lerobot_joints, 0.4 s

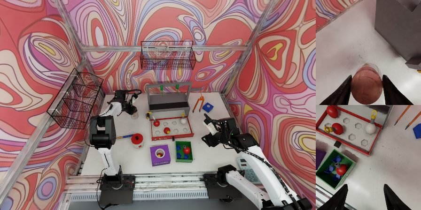R joints 13 47 47 -56 -8 -14, 206 -231 175, 49 27 -83, 49 -87 1, 64. L joints -1 111 83 -30 16 33, 483 254 106, 50 -29 -82, -59 -80 -8, 56. Camera -140 69 891, 64 -1 -77, -2 -100 -1
{"right_j1.pos": 13.3, "right_j2.pos": 47.0, "right_j3.pos": 46.9, "right_j4.pos": -56.2, "right_j5.pos": -8.3, "right_j6.pos": -13.8, "right_grip.pos": 67, "left_j1.pos": -0.9, "left_j2.pos": 111.5, "left_j3.pos": 83.2, "left_j4.pos": -29.7, "left_j5.pos": 16.3, "left_j6.pos": 32.9, "left_grip.pos": 59}

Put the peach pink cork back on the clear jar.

{"right_j1.pos": 13.3, "right_j2.pos": 47.0, "right_j3.pos": 46.9, "right_j4.pos": -56.2, "right_j5.pos": -8.3, "right_j6.pos": -13.8, "right_grip.pos": 67, "left_j1.pos": -0.9, "left_j2.pos": 111.5, "left_j3.pos": 83.6, "left_j4.pos": -29.9, "left_j5.pos": 16.3, "left_j6.pos": 32.9, "left_grip.pos": 50}
